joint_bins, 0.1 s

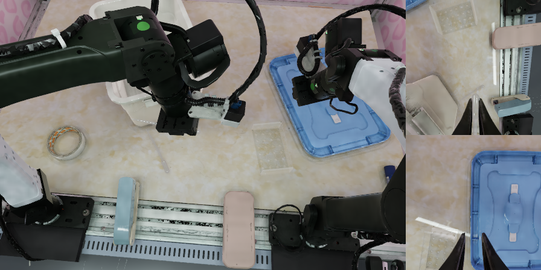R joints 2 80 52 -38 -7 -16, 314 -272 106, 39 13 -91, 33 -94 0, 26. L joints -60 99 93 -73 9 33, 155 -19 187, -4 -23 -97, -100 8 2, 11. Camera -100 -60 700, 43 3 -90, 8 -100 0

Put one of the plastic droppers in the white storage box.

128 128 128 128 128 128 69 137 130 136 123 131 142 0
